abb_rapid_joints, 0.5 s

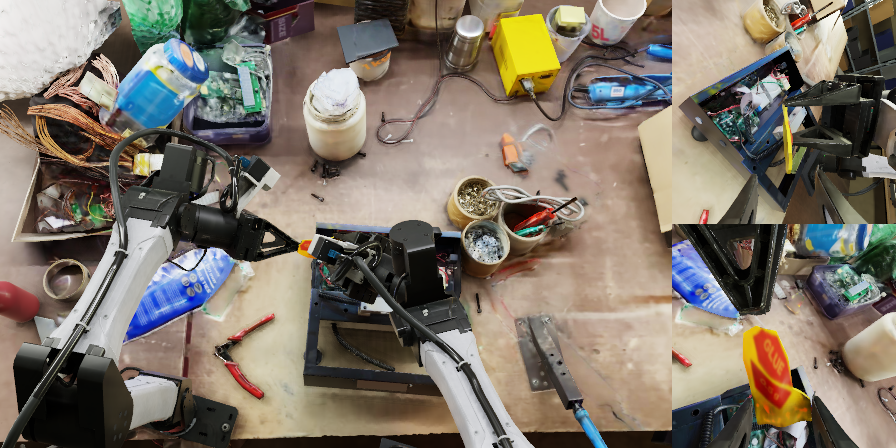R joints 29 81 49 -7 -31 -46, 296 36 167, 33 78 -53, 93 -16 34, 41. L joints 5 80 60 -55 59 11, 279 111 199, 21 -84 -50, -35 -55 76, 39. Camera 19 -42 1019, 35 10 -93, 27 -96 0
T_ROB_R: MoveAbsJ [29.1,81.0,48.9,-6.6,-31.1,-45.6], vmax, fine, tool0;
T_ROB_R: g_MoveTo 40.7;
T_ROB_L: MoveAbsJ [5.2,80.2,60.2,-55.3,58.7,10.9], vmax, fine, tool0;
T_ROB_L: g_MoveTo 38.7;

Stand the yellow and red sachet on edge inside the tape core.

T_ROB_R: MoveAbsJ [29.1,80.9,48.7,-6.6,-31.2,-45.6], vmax, fine, tool0;
T_ROB_R: g_MoveTo 37.3;
T_ROB_L: MoveAbsJ [2.9,79.4,58.4,-50.4,58.2,6.9], vmax, fine, tool0;
T_ROB_L: g_MoveTo 39.2;
